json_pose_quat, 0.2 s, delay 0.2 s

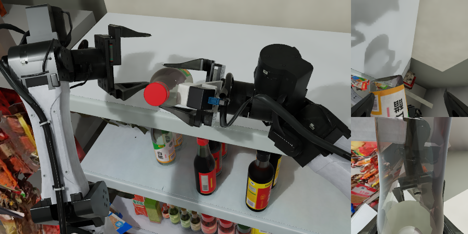R 169 74 510, 19 98 8, 58 -18 79, 66. L 263 136 500, 54 -79 -31, 43 -6 90, 91. Camera -251 -21 867, 69 15 -71, 11 -99 -11
{"right": {"position": [0.169, 0.074, 0.510], "rotation": [0.169, -0.276, -0.619, -0.715], "gripper": 0.066}, "left": {"position": [0.263, 0.136, 0.500], "rotation": [0.583, 0.723, 0.363, 0.077], "gripper": 0.091}}

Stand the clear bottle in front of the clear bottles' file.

{"right": {"position": [0.122, 0.084, 0.500], "rotation": [0.256, -0.389, -0.502, -0.729], "gripper": 0.025}, "left": {"position": [0.285, 0.165, 0.492], "rotation": [0.577, 0.714, 0.382, 0.105], "gripper": 0.092}}
